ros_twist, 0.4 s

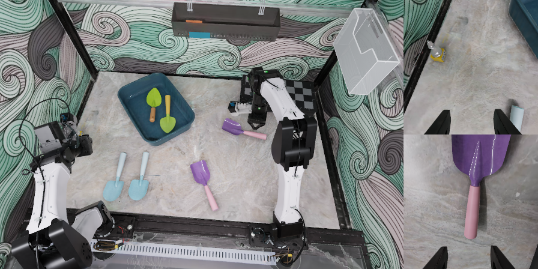R 411 -233 110, -4 -9 -100, 98 -20 -2, 45. L 258 411 154, 64 16 -75, 24 -97 0, 45. Camera -110 -36 893, 50 2 -87, 6 -100 1

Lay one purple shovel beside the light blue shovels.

right_twist: {linear: {x: 0.003, y: -0.006, z: -0.044}, angular: {x: -0.01, y: -0.01, z: -0.04}}
right_gripper: {position: 0.046}
left_twist: {linear: {x: 0.000, y: 0.000, z: 0.000}, angular: {x: 0.00, y: 0.00, z: 0.00}}
left_gripper: {position: 0.046}
